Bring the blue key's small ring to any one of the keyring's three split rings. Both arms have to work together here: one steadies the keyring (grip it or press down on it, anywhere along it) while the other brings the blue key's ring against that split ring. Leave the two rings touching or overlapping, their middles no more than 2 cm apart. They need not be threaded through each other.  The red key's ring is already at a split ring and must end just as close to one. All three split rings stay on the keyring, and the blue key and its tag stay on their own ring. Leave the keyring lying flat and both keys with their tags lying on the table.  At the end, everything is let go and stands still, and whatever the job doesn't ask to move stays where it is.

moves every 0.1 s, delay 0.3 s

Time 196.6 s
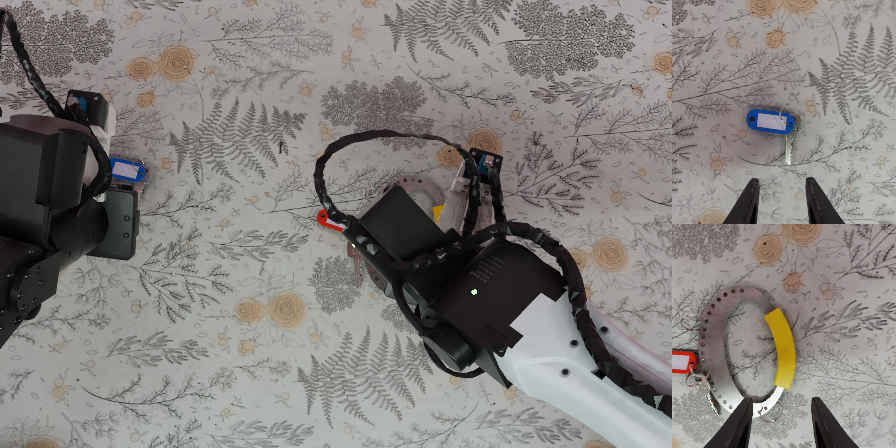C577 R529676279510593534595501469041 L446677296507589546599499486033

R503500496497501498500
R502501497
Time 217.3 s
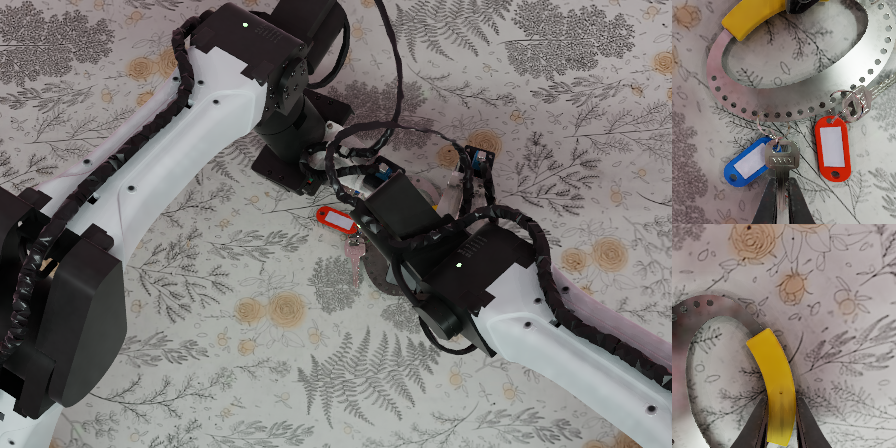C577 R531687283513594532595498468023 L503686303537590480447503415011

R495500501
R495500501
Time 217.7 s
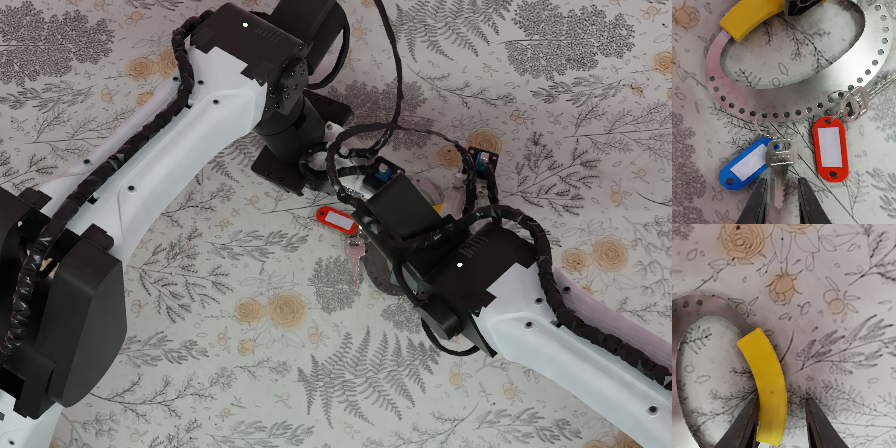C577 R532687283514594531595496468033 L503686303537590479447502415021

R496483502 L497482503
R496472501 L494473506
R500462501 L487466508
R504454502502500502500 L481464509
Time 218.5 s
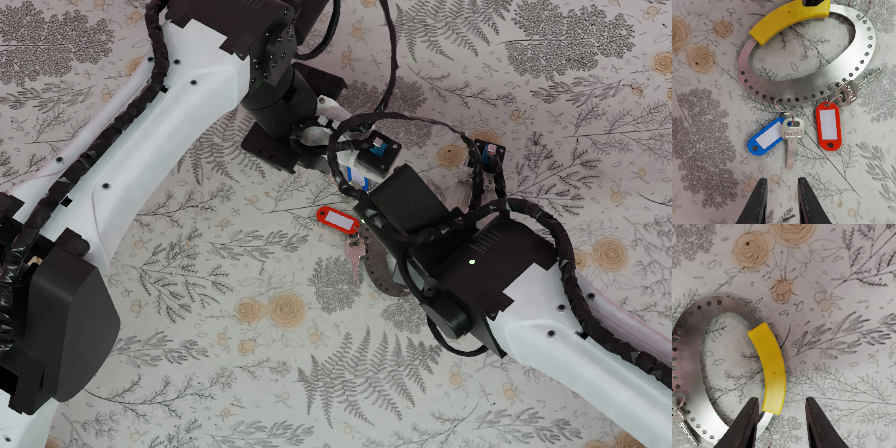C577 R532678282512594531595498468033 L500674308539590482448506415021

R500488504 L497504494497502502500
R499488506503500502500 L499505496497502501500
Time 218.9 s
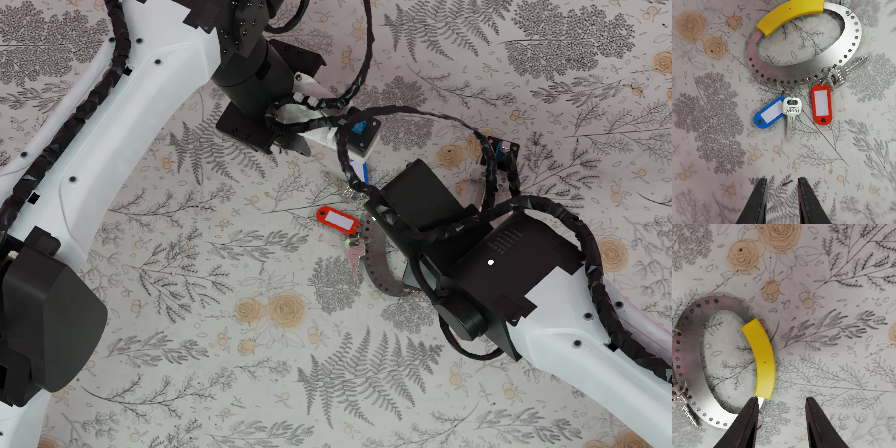C577 R534676280514595529595496468033 L496670308538590481449504414021

R497489506503500502500 L500509498
R498492504 L500509498
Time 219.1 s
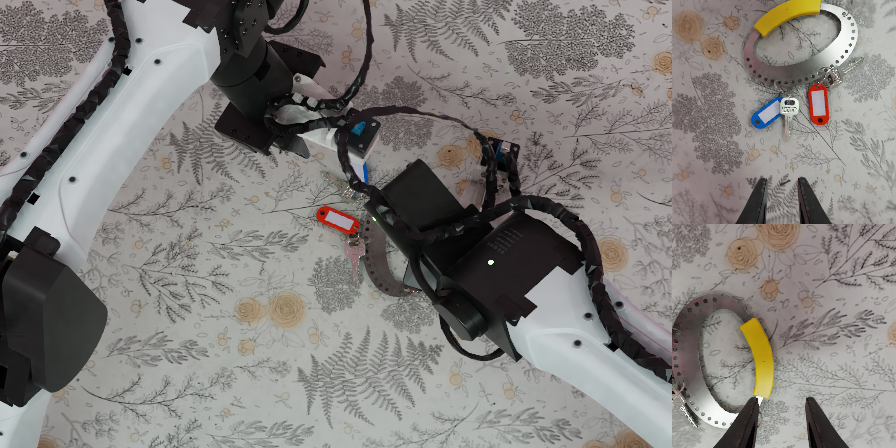C577 R534676280514595529595496468033 L496669309539590482448505415021

R500497502 L500509499
L500508499
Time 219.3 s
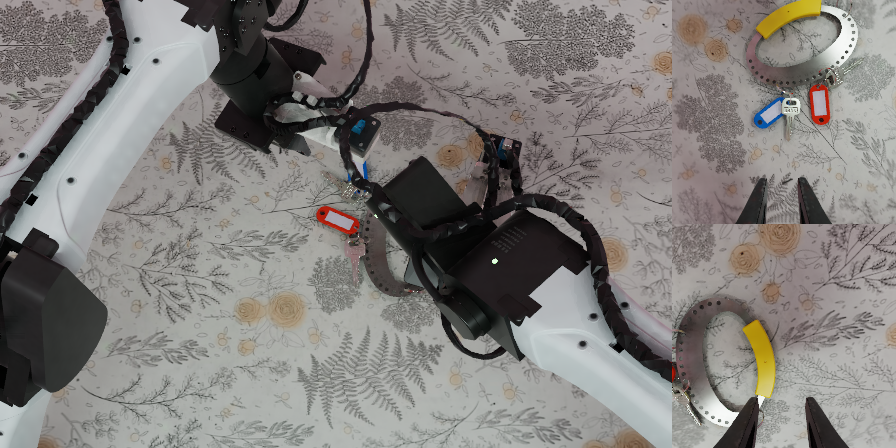C577 R534674282513595530595497468033 L496669308539590482448505415021

L500505500
hold
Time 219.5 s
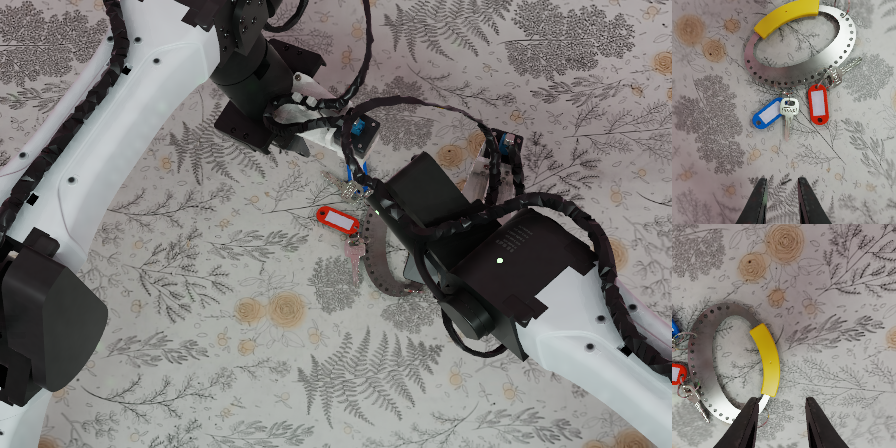C577 R534673282512594531595498468033 L496670308538590481447504415021

hold
hold
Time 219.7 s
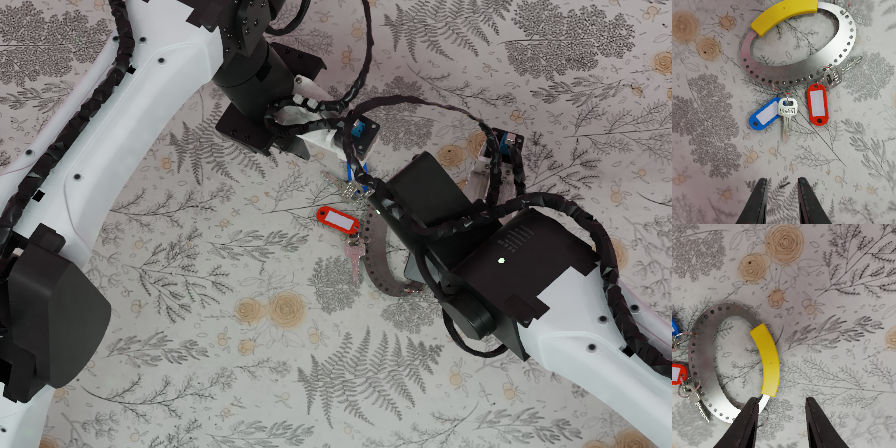C577 R534673282512594531595498468033 L496671308538590480447503415021

hold
hold
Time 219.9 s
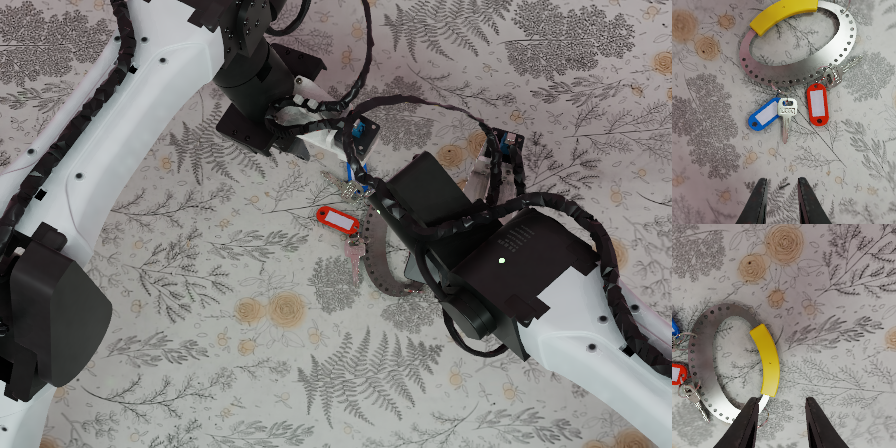C577 R534673282512594531595498468033 L496671308538590480447503415021

hold
hold
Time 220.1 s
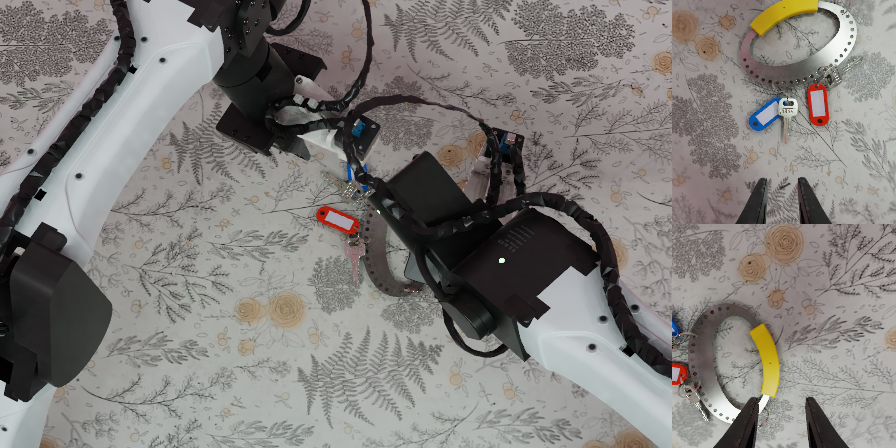C577 R534673282512594531595498468033 L496671308538590480447503415021

hold
hold
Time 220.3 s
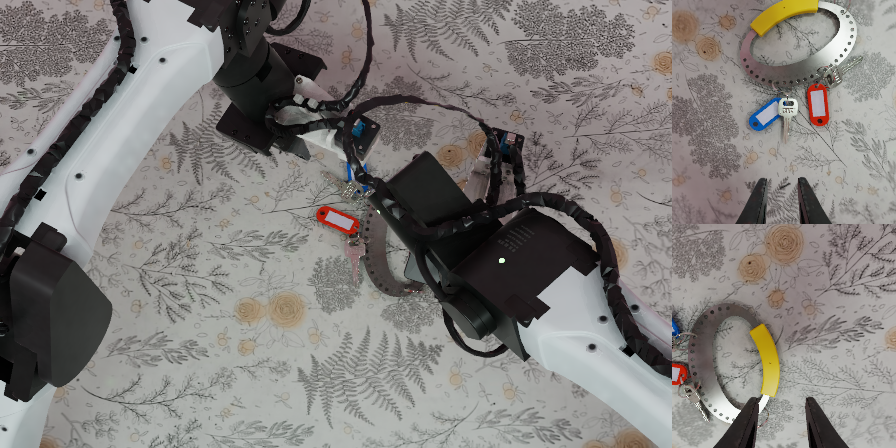C577 R534673282512594531595498468033 L496671308538590480447503415021

hold
hold
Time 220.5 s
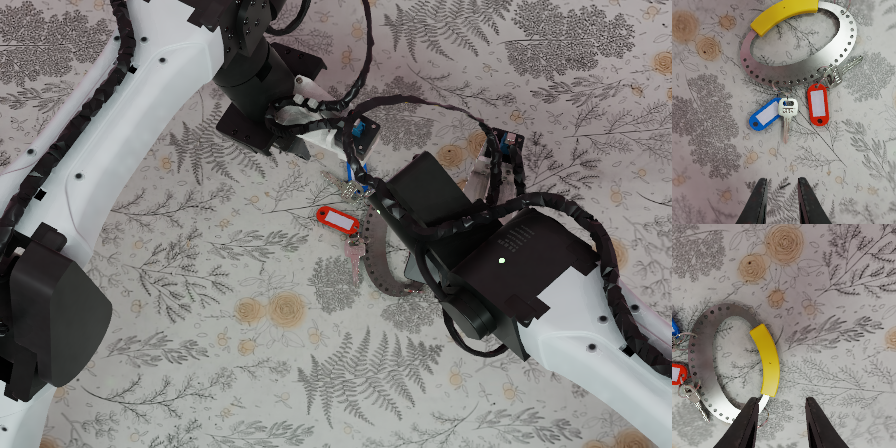C577 R534673282512594531595498468033 L496671308538590480447503415021

hold
hold
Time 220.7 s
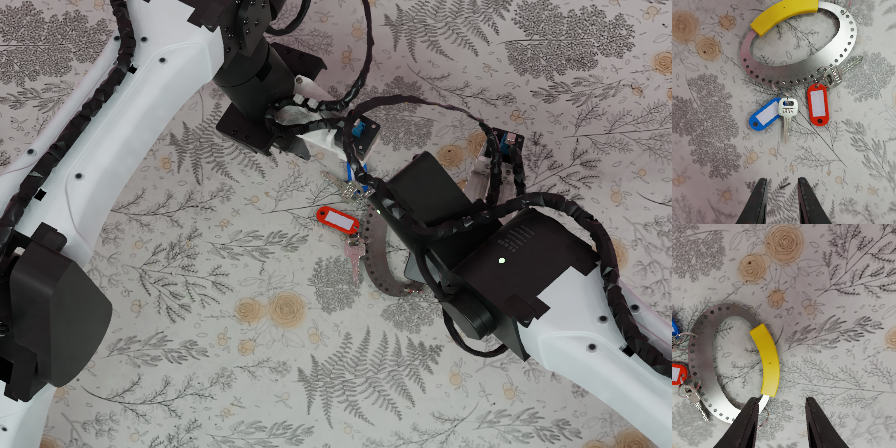C577 R534673282512594531595498468033 L496671308538590480447503415021

hold
hold
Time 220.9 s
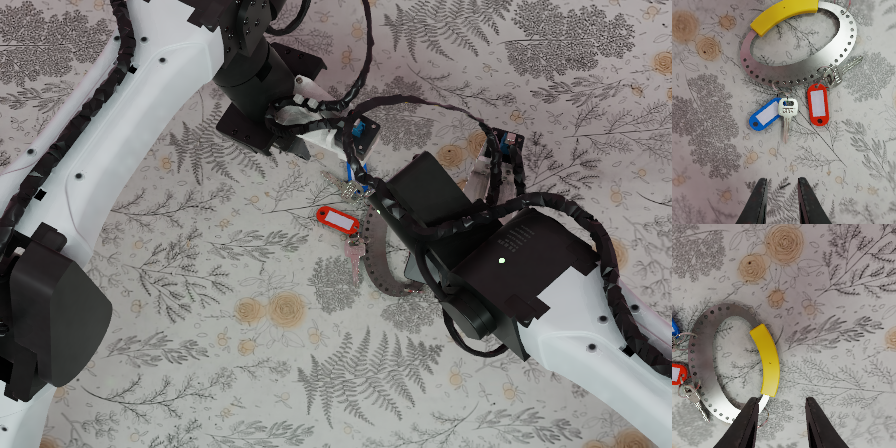C577 R534673282512594531595498468033 L496671308538590480447503415021

done
